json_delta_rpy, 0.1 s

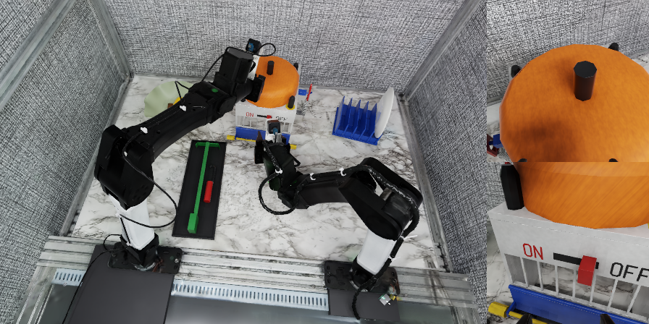R 373 -14 157, 96 21 -17, 21 -98 0, 43. L 478 39 282, 83 -31 -46, -36 -93 -2, 49. Camera -161 22 871, 51 3 -86, 9 -100 1

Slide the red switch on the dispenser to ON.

{"right": {"position": {"x": 6.0, "y": -0.7, "z": -1.3}, "rotation": {"roll": -0.2, "pitch": -0.1, "yaw": -0.3}, "grip": 0.47}, "left": {"position": {"x": -6.3, "y": 7.7, "z": 0.6}, "rotation": {"roll": -0.3, "pitch": -0.5, "yaw": 0.2}, "grip": 0.53}}
